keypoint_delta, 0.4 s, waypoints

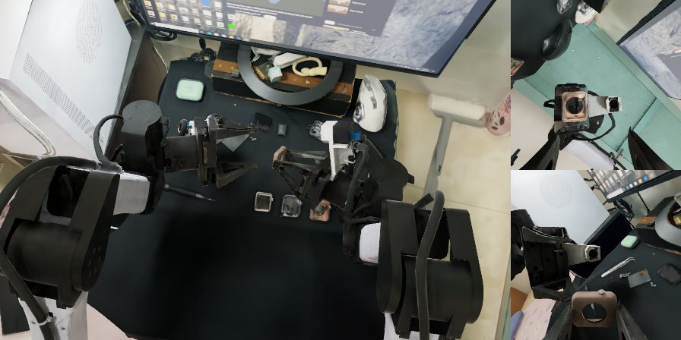R 52 809 255, -85 13 52, 47 65 60, 38. L -10 781 269, 98 15 14, 1 -72 69, 64. Camera 949, 0 96 28, 100 0 0

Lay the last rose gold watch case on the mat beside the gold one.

R504497491500489494487487487 L508514495502507495501492494
